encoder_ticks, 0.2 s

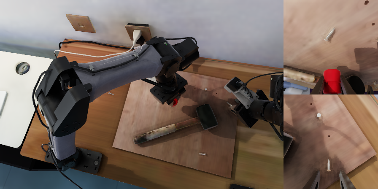R joints 9 84 38 -21 -20 -43, 282 -199 32, 30 41 -86, 83 -56 3, 35. L joints -43 117 91 -63 18 -96, 250 7 57, -21 -22 -95, 79 -62 -3, 26. Camera 50 -1 709, 29 17 -94, 22 -97 -11
2151,2999,2484,1807,1817,1557,35,1558,3384,3082,1335,2255,958,26

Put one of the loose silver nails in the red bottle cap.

2160,3020,2492,1809,1817,1554,34,1549,3420,3096,1368,2303,954,20
